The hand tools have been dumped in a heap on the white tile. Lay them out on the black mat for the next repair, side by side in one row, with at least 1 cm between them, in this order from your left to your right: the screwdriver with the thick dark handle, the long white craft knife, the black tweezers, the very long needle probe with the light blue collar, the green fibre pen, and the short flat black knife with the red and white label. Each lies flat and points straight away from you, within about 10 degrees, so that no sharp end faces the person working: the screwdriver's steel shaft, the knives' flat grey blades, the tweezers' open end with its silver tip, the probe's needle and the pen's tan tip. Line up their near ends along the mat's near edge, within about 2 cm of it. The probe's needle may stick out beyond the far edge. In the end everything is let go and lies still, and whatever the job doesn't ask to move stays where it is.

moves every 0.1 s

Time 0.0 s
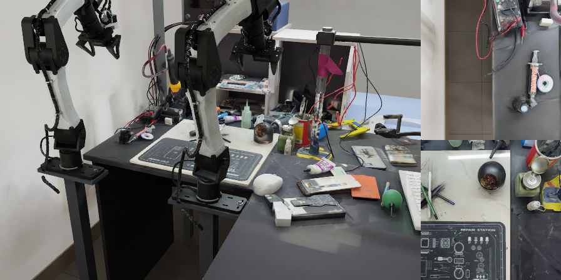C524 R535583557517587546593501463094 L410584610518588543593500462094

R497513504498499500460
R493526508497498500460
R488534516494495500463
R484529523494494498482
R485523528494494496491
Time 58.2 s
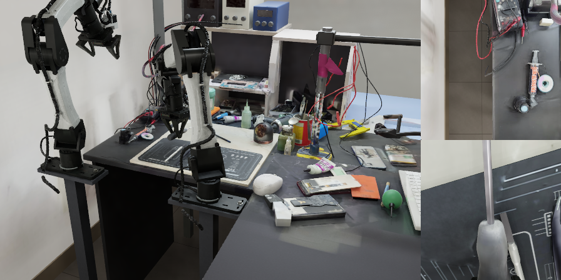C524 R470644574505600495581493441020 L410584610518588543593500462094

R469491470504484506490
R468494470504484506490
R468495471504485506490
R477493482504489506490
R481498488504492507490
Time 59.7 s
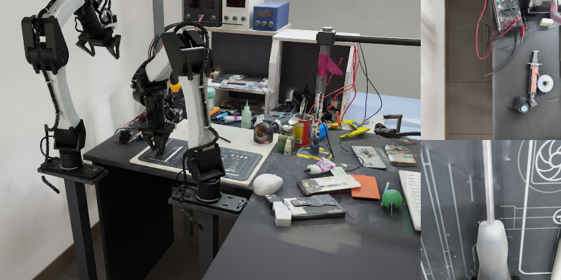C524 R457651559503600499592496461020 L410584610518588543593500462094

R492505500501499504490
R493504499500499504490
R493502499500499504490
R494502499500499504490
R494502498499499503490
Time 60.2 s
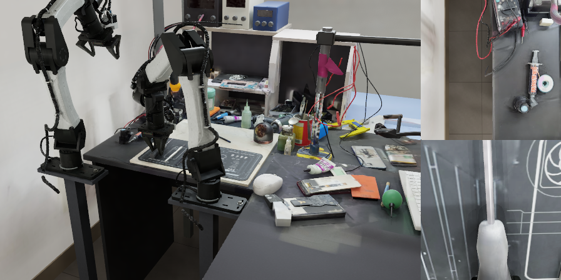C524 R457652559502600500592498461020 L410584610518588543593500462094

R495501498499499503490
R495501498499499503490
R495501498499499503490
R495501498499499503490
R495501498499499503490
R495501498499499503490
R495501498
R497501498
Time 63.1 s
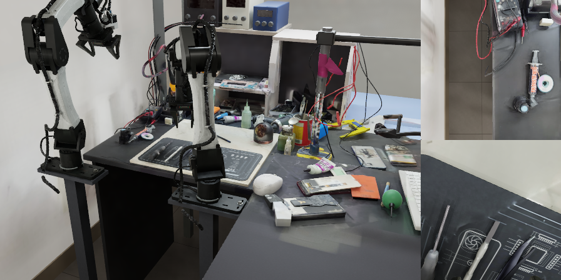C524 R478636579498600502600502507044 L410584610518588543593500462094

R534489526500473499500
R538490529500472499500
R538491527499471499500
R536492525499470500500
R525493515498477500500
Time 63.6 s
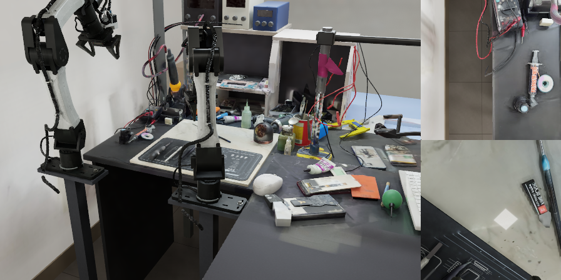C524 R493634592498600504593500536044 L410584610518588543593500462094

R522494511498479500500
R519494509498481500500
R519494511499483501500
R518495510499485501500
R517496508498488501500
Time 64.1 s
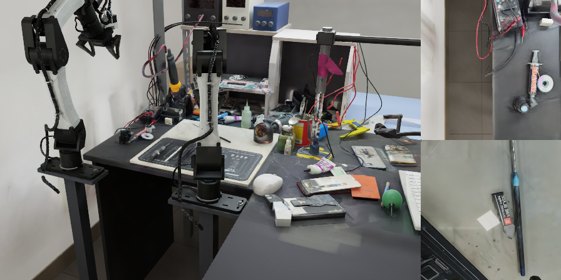C524 R500634598498600504584499554044 L410584610518588543593500462094

R513496506498490501500
R510497504498492501500
R509497502498494501500
R510497503498495502500
R511497504499495502500
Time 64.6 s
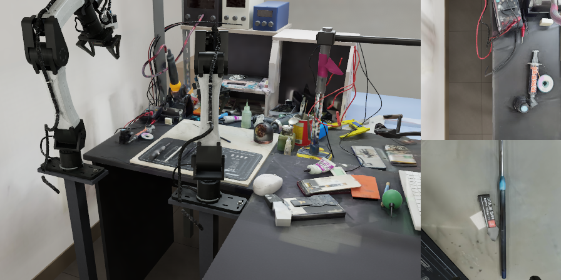C524 R503634601498600504579499561044 L410584610518588543593500462094

R510497503499496502500
R507497500498497501500
R504496500
R503496499
R503496498
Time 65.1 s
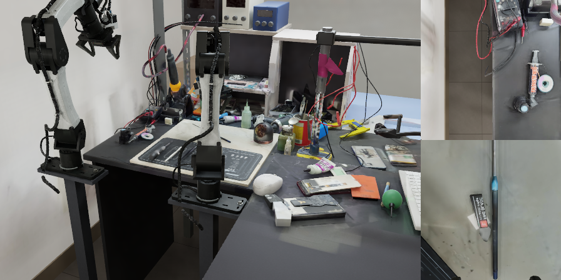C524 R504634602498600504577499563044 L410584610518588543593500462094

R503497498
R503497498
R503497498
R503497498
R503497498
R503497498
R503497499
R502498499
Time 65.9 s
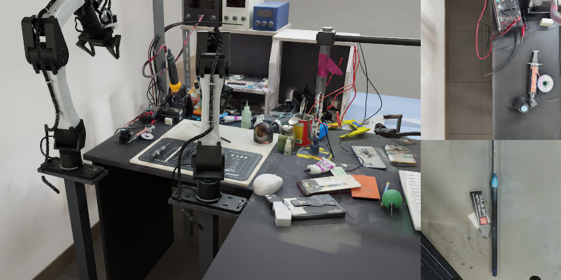C524 R505633601498600503577500564044 L410584610518588543593500462094

hold
hold
hold
hold
hold
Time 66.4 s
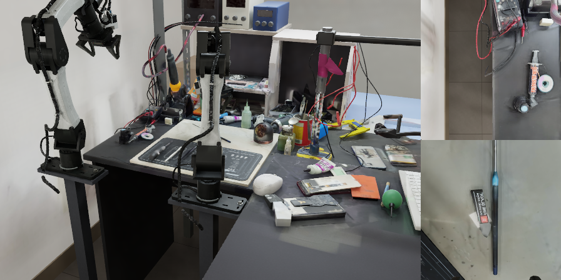C524 R505633601497600502577501564044 L410584610518588543593500462094

R506511492499500500482
R512523484498500499482
R514526482498500498490
R514523486502500497500
R513514496507500496500
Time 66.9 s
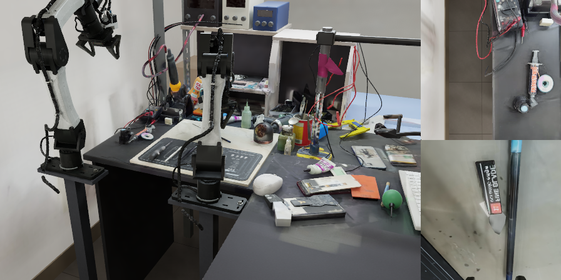C524 R508644594496600492578508563027 L410584610518588543593500462094

R512511498508500496500
R512503502508500495500
R510500506509499495500
R508500507509499495500
R507501506508499496500
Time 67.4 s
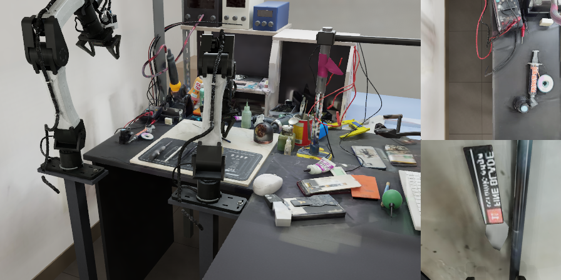C524 R509652591496600492577508563027 L410584610518588543593500462094

R507500505507500496500
R506498505507500496500
R506500504506500496500
R505501504506500496500
R505500504505500496500
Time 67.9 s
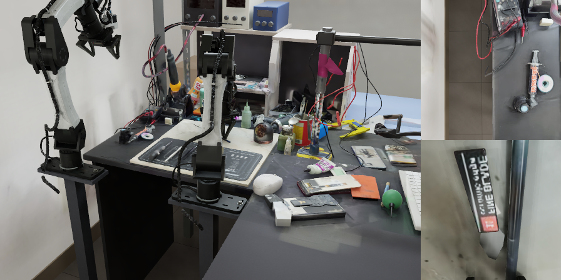C524 R509653592496600494577507563027 L410584610518588543593500462094

R505501503505500496500
R505503503505500496500
R505503502505500496500
R505503502504500496500
R505503502504500496500
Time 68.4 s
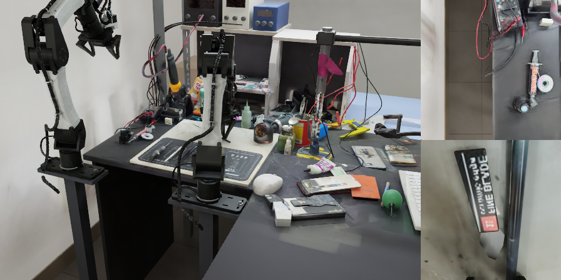C524 R509653592496600495577506563027 L410584610518588543593500462094

R505503502504500496500
R505503502504500496500
R505503502504500496500
R505503502503500496500
R505503502503500496500
R507503503504500496494
R508503504504500496494
R507503504503500496488
R506503503503500497488
R506502502503500497490
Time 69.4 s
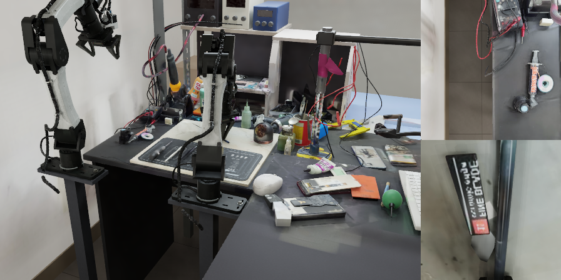C524 R510653593497600496577505563009 L410584610518588543593500462094

R506502501503500497494
R506502501502500497495
R506503501502500496495
R506502501502500496495
R506502501502500497495
R505502501502500497504
R505502501502500497500
R506502501502500496500
R505502501502500497500
R505502501502500497500
R505502501502500497500
R505502501502500496500
R506502501502500496500
R505503501502500497500
R505502501502500497500
R505502501502500497500
R505502501502500497500
R505502501502500497500
R505502501502500497500
R505502500502500497500
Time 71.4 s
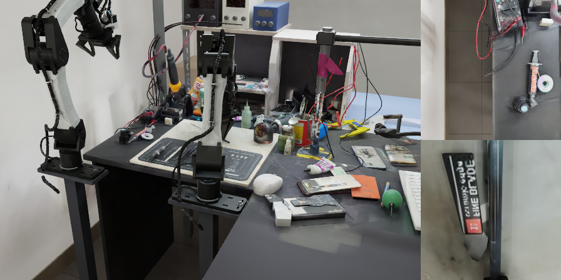C524 R510653593497600497577504563005 L410584610518588543593500462094

R505502499501500497500
R505502499501500497500
R505502499501500497500
R505502499
R504492499
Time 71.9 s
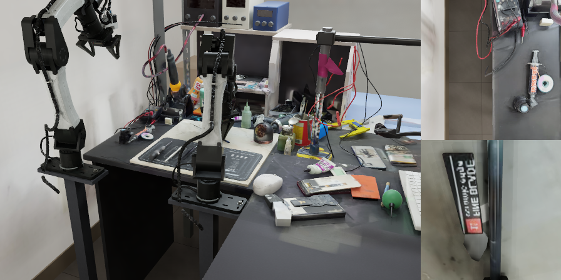C524 R510653593497600497577504563005 L410584610518588543593500462094

R504482499
R499472490500506497500
R494461482501511497500
R487459472501518498500
R483462463501523498500
R478474458499526499500
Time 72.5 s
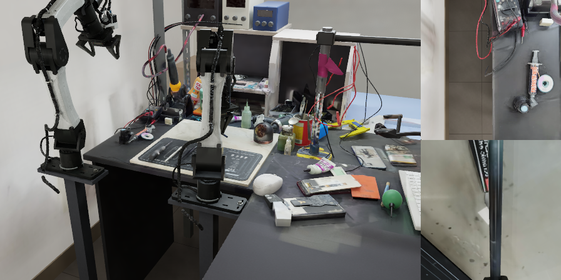C524 R509646588498600500585501553005 L410584610518588543593500462094

R477483458498527499500
R478487460498529499500
R480487462500530499500
R480487464501530499500
R481488465502530498500
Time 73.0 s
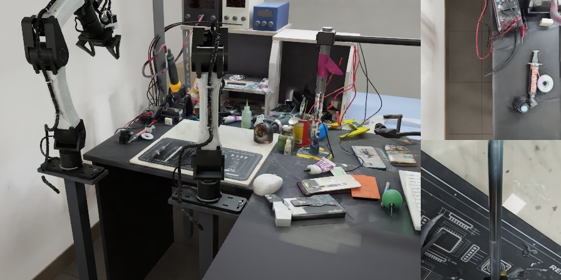C524 R500643571498600497597503522005 L410584610518588543593500462094

R481490467502530498500
R481492468502530499500
R482493468503530499500
R482494468503530499500
R481497469504530499500
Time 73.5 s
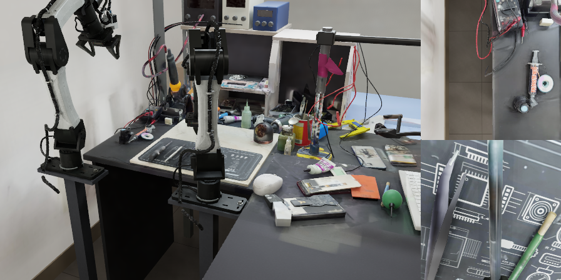C524 R492643556499600496600501491005 L410584610518588543593500462094

R481499472504530499500
R486499482504524499500
R489504489504519499500
R492509494504515499500
R492511493503512499500
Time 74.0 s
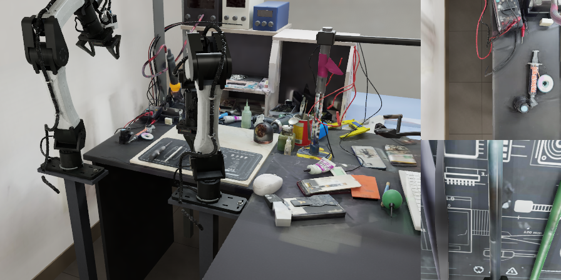C524 R487646548499600495595500470005 L410584610518588543593500462094

R494508497504510500500
R495505502505507500500
R496504504505505500500
R496504505505503500500
R497505505504502500500
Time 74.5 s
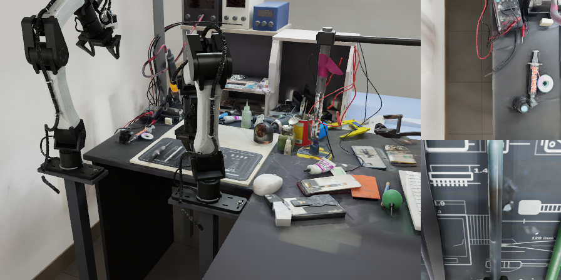C524 R486650547499600496593500463005 L410584610518588543593500462094

R498503504503502500500
R498504503503502500500
R498506502
R498506501
R498503502
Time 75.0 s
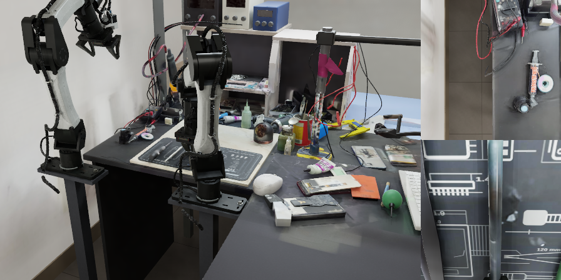C524 R486652548498600499593501463005 L410584610518588543593500462094

R498501502
R498501500
hold
hold
hold
hold
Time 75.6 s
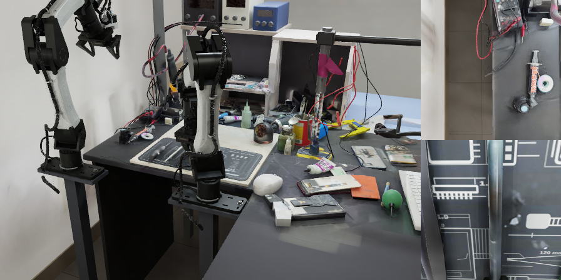C524 R486652548498600499593501462005 L410584610518588543593500462094

hold
hold
hold
hold
hold
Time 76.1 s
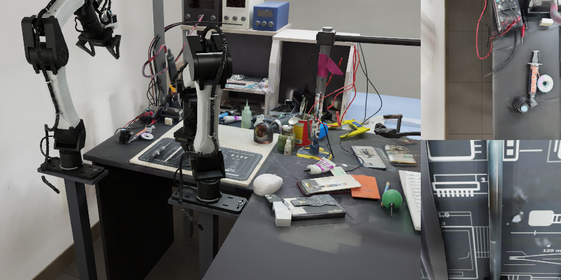C524 R485653548498600499592501461005 L410584610518588543593500462094

R501500501500499499524 L505512497500503502460
R501500501500499499524 L510525493500507504460
R501488501500499499515 L518532488500513507467
R501475501 L525527486502518509487
R501474501 L519513493505515507493
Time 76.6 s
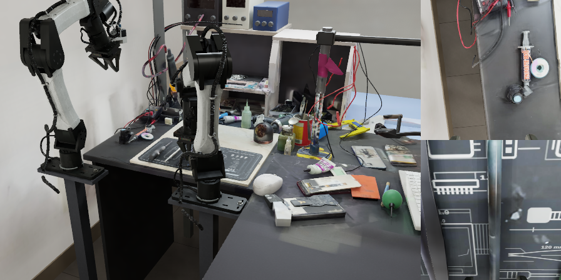C524 R485651548499600499592501462028 L417595604519592535587502450043

R505462499501501499500 L517509496505514507500
R510455494501502498500 L516509496505514508500
R512449492501503498500 L519511493504516508500
R520449488501506497500 L520512492503516508500
R527453482500508495500 L519511494504516508500
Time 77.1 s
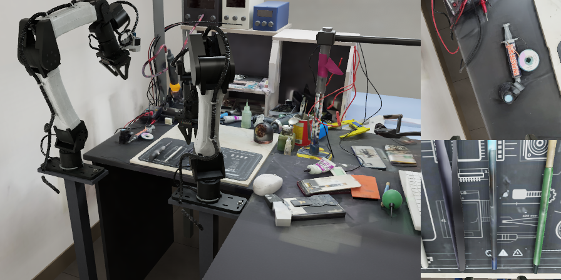C524 R487637549500600503591501459028 L425600600518593533575508435042

R531456478500509494500 L520511495503516508500
R533458476501510493500 L521513495503517509500
R535459476503511493500 L522514497502517509500
R536462476503511493500 L522516497501517509500
R537463475506512493500 L523517498501517509500
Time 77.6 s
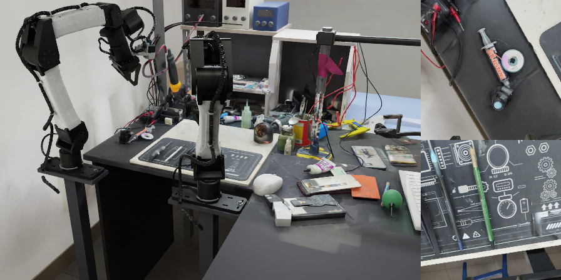C524 R499625543507600507583498445028 L435603597518594530559514420042

R538464475508511492500 L525517498501519509500
R533468477507509492500 L523516498501517508500
R533468478508508491500 L524515499501518508500
R534468479507508491500 L525514500501518508500
R533469479507508491500 L524513500501518507500
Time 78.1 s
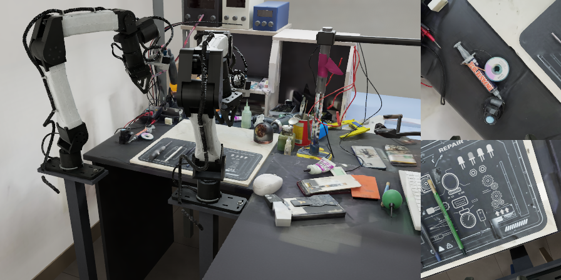C524 R513616536517597515572498430028 L444610594516596523539515409042

R534468479507507490500 L526510502502518506500
R534468478506507490500 L527506503503519505500
R535468478506507491500 L529505503503519504500
R534466478505507491500 L530507503502519505500
R533466479505506492500 L530508503501520505500
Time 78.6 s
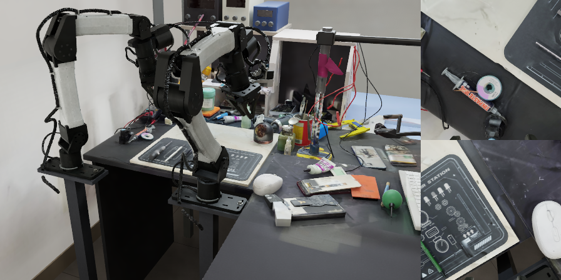C524 R528607529529594517557497418028 L454615593514597519518516403042

R530467480505504493500 L530508504501520504500
R528466482505503495500 L531509504501521504500
R526466486506502496500 L532510503501521504500
R523467490506500497500 L532509502500520503500
R517470494504498501500 L536512502500523504500
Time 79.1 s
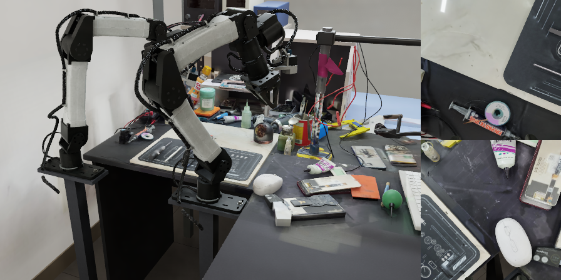C524 R540596520539591516544497410028 L464619595512598516497516401042

R511470497502496505500 L540514503499525504500
R504476500502495505500 L532511501498521503500
R497485501502495503500 L532514500497522503500
R491493501502495503500 L533515500497523503500
R490491501503495501500 L529512499497520503500
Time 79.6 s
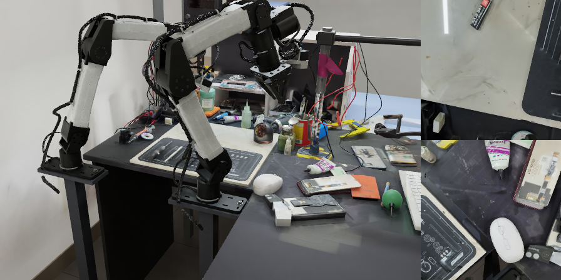C524 R545592519533594513544497410028 L479623599514598513472517405042

R493490502504496499500 L529518498496522504500
R494490502504497499500 L531520499495523504500
R495490502504497498500 L527517498495521504500
R495490502504497498500 L524522496495520505500
R495490502504497498500 L518523493494519506500
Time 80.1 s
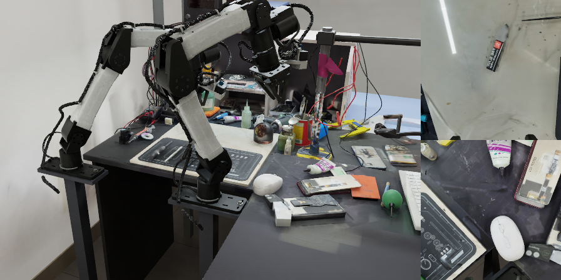C524 R545592519532594513544498410028 L491629602515598510454516412042

R495490502504497498500 L518521494495518506500
R495490502504497498500 L515521494495516505500
R496490502504498498500 L507517491494513506500
R496492501503498498500 L503516489494511505500
R497495500 L501516489495509505500
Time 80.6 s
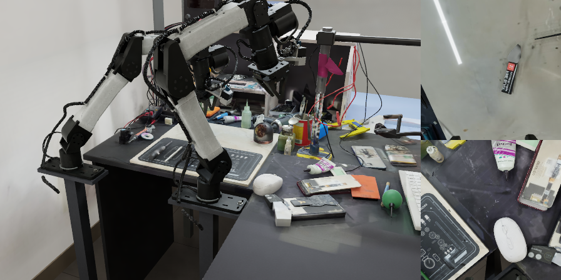C524 R544590520533593517546499411028 L498633605515599507442515420042

R498498500 L500517489495508505500
R499498500 L501519490495507505500
R500498500 L502519490495506504500
R500498500 L503518491495506504500
R500498500 L504516491496506503500
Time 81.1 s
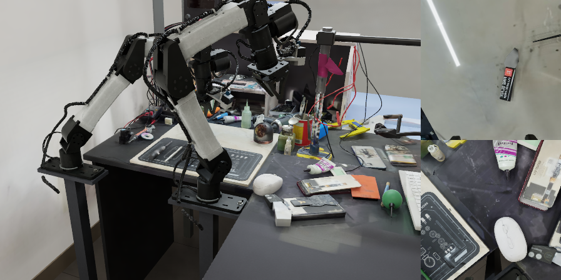C524 R544590520533593517547500412028 L499637604513599505438512422042

R500498500 L503514491496506503500
R500498500 L502512491496505503500
R500498500 L501510491496504502500
L501509491496504502500
L501509491496504502500
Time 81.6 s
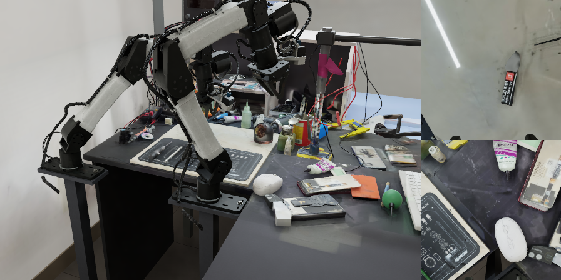C524 R544590520533593518547500412028 L499638604513599505437512423042

L500509491496504502500
L500509491496504502500
L500509491496503502500
L500509491496503502500
L500509491496503503500
L500509491496503503500
L500509492497503502500
L500510491496503503500
L499510491496503503500
L499510491496503503500
L499510491496503503500
L499510491496503503500
L499510491496503503500
L499509492497503503500
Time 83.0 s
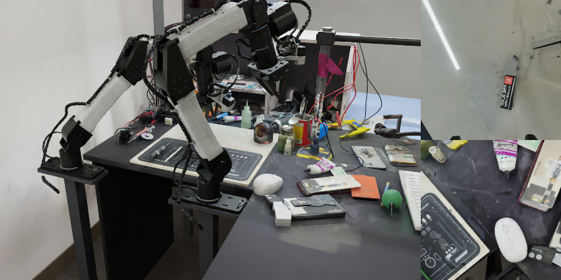C524 R544589520533593518547500412028 L500639604513599504436511424042

L499506493497502502500
L498502495
L497499497
L497499498
L497499498
L497499498
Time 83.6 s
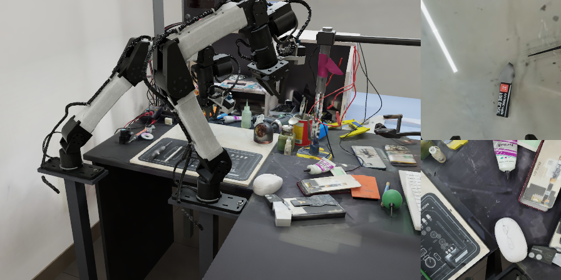C524 R544589520533593518547500412028 L500641603513599502435510425042

L496511497500504506489
L495521496500507509489
L495527496500508511494
L493526497500506511500
L492519500501504509500
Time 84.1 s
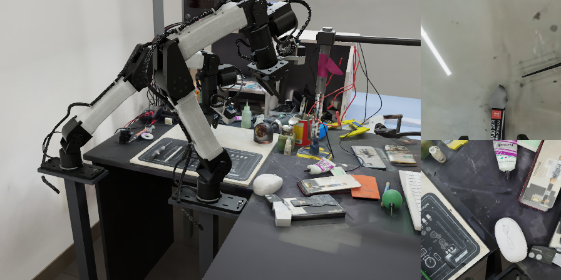C524 R544589520533593518547500412028 L501649600506600499430503429032

L492512503502502507500
L492509503502502506500
L493507503502501505500
L492507502501501505500
L493508502501501505500
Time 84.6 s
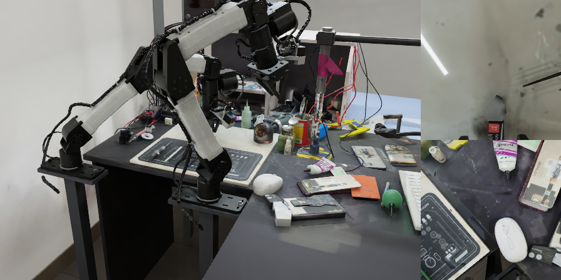C524 R544589520533593518547500412028 L500652601503600498429501430032

L493509502501501505500
L493509502501500505500
L494507502501500504500
L494504503502500504500
L494503503502500504500
L494503503502500504500
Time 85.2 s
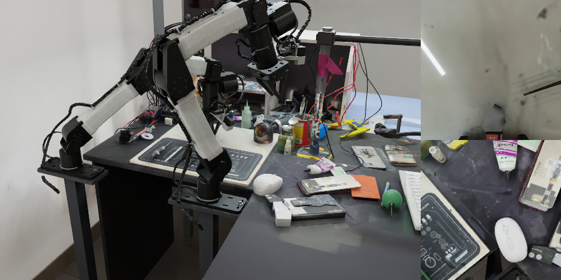C524 R544589520533593518547500412028 L500654600501600498428499430032

L494503502502500504500
L494503502501500504500
L494503502501500504500
L493503502501500504500
L492503501501500504500
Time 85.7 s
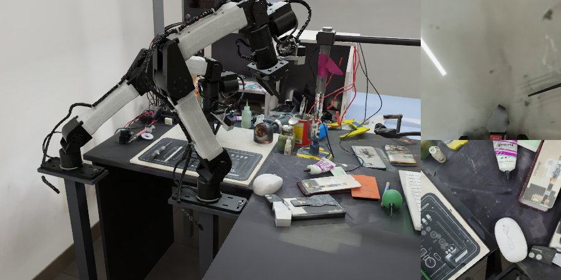C524 R544589520533593518547500412028 L501654601502600498428500430032

L492503501501500504500
L492503501501500504500
L492503501501500504500
L492503501501500504500
L492503501501500504500
L492503501501500504500
L493503501501500504500
L493503500501500504494
L493503500500500503494
L494503500500500503488
L495503499499500502488
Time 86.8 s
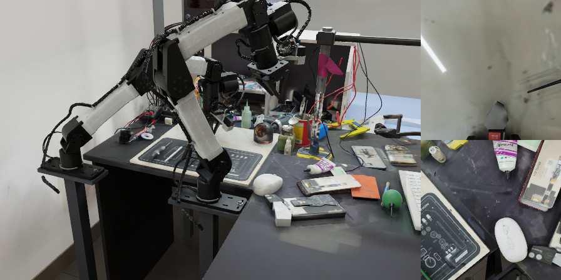C524 R544589520533593518547500412028 L500654601500600499428500430022

L495503500499500502488
L495503499499500502490
L495503499499500502492
L495503499499500502494
L495503499499500502495
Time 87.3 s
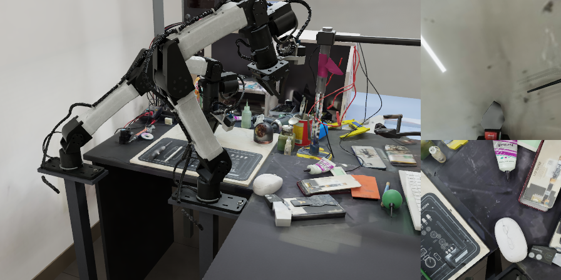C524 R544589520533593518547500412028 L500654601500600499428500431010

L495503499499500502495
L495503499499500502504
L495503499
L495503499
L495503499
L495503499
L495503499
L495503499
L495503499
L495492499500500501500
L496481499501500500500
L496468491501494499500
L497456483501488498500
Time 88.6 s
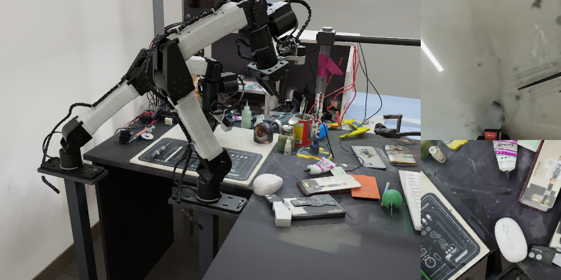C524 R544589520533593518547500412028 L499654601498600499428498431010

L502453476502481497500
L506451471503475495500
L508455470503472494500
L505462472502469495500
L504469474501468497500
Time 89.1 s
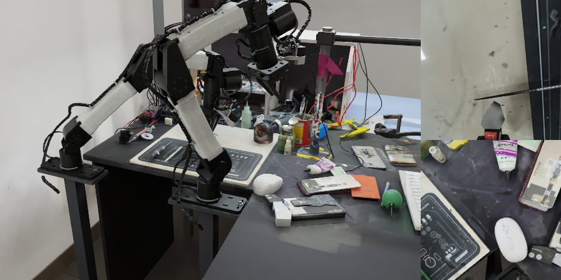C524 R544589520533593518547500412028 L500647589496600498449497414010

L503472474501467497500
L504473474501467497500
L504472473502467496500
L505471473502467495500
L505472473503466495500
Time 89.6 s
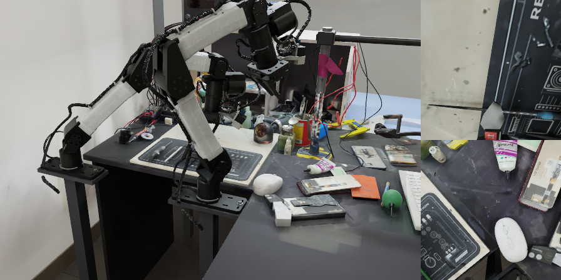C524 R544589520533593518547500412028 L500646579493600498477496403010

L506472473503466494500
L507473473503466494500
L507474474503467493500
L508474475503467492500
L509475475503467492500
